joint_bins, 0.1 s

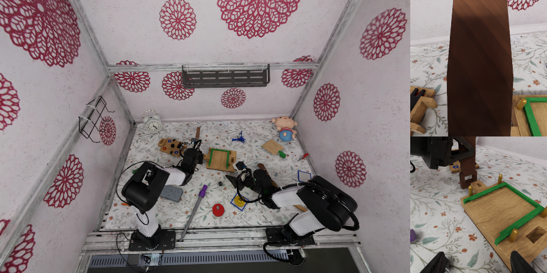R joints 34 88 15 51 -10 -3, 284 -75 95, 67 66 -34, 71 -71 0, 60. L joints -31 104 43 38 -18 -6, 429 105 113, 91 -19 -37, -21 -98 -2, 14. Camera -133 65 891, 64 -1 -77, -3 -100 -1

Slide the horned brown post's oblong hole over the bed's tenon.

128 128 128 128 128 128 158 128 128 128 128 128 128 0
